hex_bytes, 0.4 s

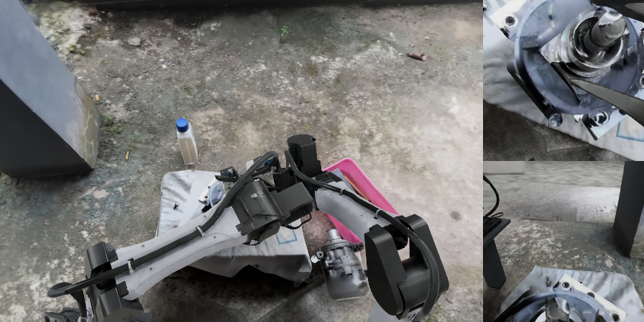R 2 681 298, -98 17 -13, -13 0 99, 49. L 12 666 216, -14 93 34, 91 -1 41, 30. Camera 1085, 2 87 49, 100 -2 0

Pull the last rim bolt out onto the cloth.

800800800800800800F1B7D67E986D85680681CAB1
